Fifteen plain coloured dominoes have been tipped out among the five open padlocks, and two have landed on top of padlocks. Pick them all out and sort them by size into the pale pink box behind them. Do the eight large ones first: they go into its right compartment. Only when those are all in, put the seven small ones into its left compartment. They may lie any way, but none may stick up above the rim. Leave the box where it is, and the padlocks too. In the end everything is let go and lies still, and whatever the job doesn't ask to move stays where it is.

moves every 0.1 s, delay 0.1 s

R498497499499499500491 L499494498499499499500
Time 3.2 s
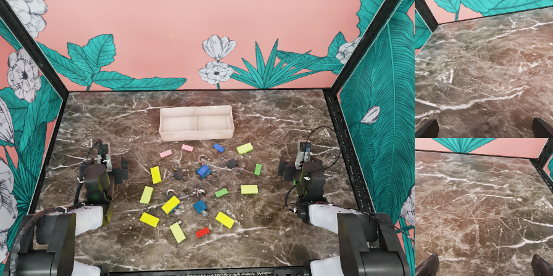C561 R579717352507543590600492496091 L414716346478544587597518516090

R496495497499499500491 L498488497
R488491492497496499486 L494478490498496497500
R481486488497495498490 L491468485499495496500
R473486483495492497486 L486468479498493494500
R471492480493491497490 L483474475496491494500
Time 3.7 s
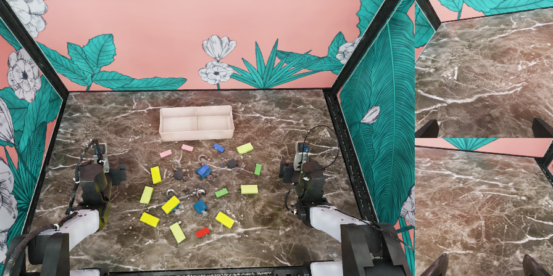C561 R573713349502546589600491503069 L412709341476546586597516519090

R473499477490491496486 L483483473493491493500
R474502476488491495490 L484487472492491492500
R474502475487491494495 L483487472492491492500
R474499476487491494500 L484486471493491492500
R474497478488490494500 L485487470493492492500
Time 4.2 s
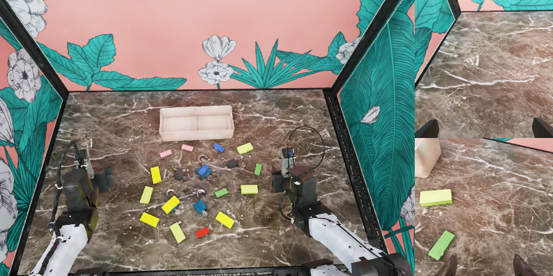C561 R561713339491557582597488519055 L405703329470554579595510530090

R475498478488489493500 L485487470493492492500
R475499477487489493500 L485488469493492492500
R474499476487488493500 L486489469493493492500
R474498476487488493500 L486492468494493492500
R475499476487488493500 L487493468495494492500
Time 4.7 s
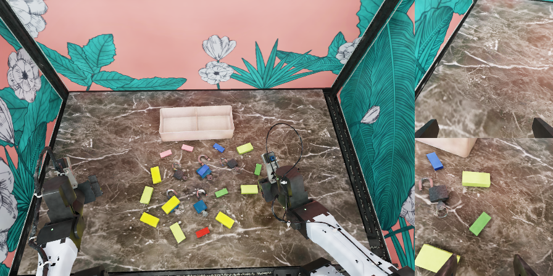C561 R550713332482568571592486537055 L399700318466561571592505539090

R475499475487488493500 L490498473496496493500
R474500475486487493500 L493501478497498495500
R474503475486487493500 L498499488498500497500
R473505474485487494500 L501498495
R473506473485487494500 L502497499
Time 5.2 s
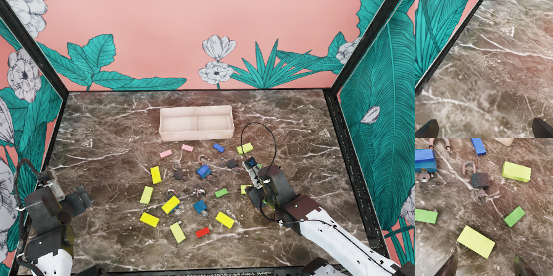C561 R537712322476580555581486556055 L395701308466567566589500546090

R473504473485487494500 L501495500
R472504474486487494500 L500495500
R473505473486487495500 L500494501
R473506472487488495500 L499494501
R473507472487489495500 L499493501
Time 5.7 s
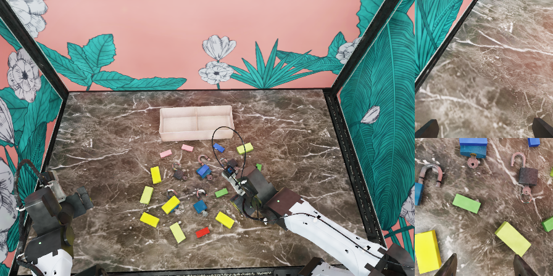C561 R525714313474589537569490572055 L396701308467568565589500545090

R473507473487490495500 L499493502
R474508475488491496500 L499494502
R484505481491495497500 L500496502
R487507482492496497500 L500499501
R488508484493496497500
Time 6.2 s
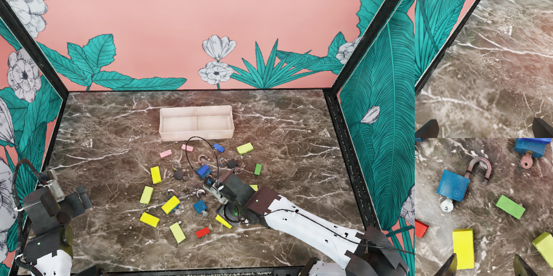C561 R516717305474594524559495581055 L395700308466567566589500545090

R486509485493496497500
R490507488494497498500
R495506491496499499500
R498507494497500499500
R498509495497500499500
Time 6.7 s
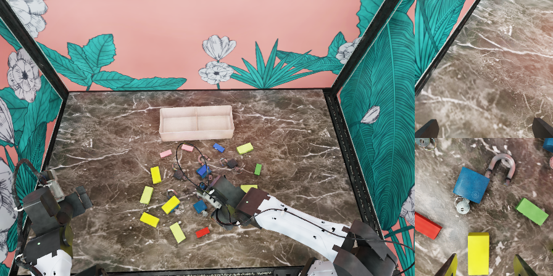C561 R512720302475595519555497584055 L395700308466567566589500545090

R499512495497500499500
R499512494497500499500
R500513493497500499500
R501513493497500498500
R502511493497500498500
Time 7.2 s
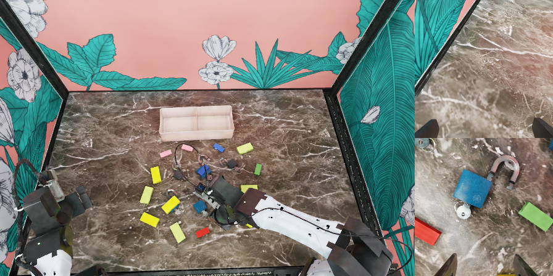C561 R511723303475595518554498584055 L395700308466567566589500545090

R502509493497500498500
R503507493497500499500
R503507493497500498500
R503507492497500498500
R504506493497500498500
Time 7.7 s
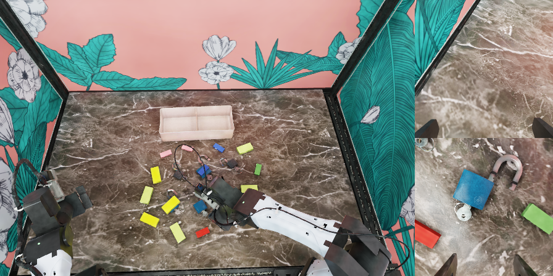C561 R511723303475595518554498584055 L395700308466567566589500545090

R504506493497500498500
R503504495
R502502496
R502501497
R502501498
